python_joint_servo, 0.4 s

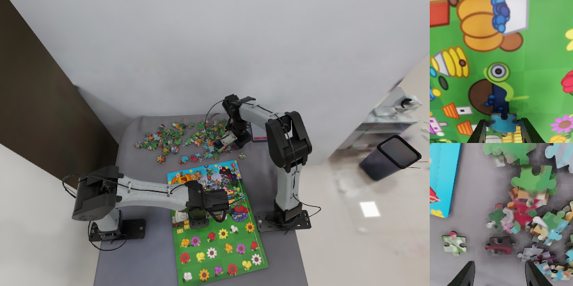R joints 23 113 81 -58 0 -97, 336 -166 37, 1 1 -100, 86 50 1, 53. L joints -86 102 65 -53 0 0, 24 5 27, 0 0 -100, -100 -9 0, 36. Camera -163 -49 876, 51 -2 -86, -5 -100 -1
right.servo_j([0.402, 1.966, 1.414, -1.005, -0.006, -1.699])
right.gripper.move(0.053)
left.servo_j([-1.496, 1.783, 1.128, -0.917, 0.002, -0.008])
left.gripper.move(0.036)

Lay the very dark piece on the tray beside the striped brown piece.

right.servo_j([0.410, 1.984, 1.400, -0.986, 0.003, -1.733])
right.gripper.move(0.052)
left.servo_j([-1.496, 1.783, 1.119, -0.907, 0.002, -0.012])
left.gripper.move(0.032)
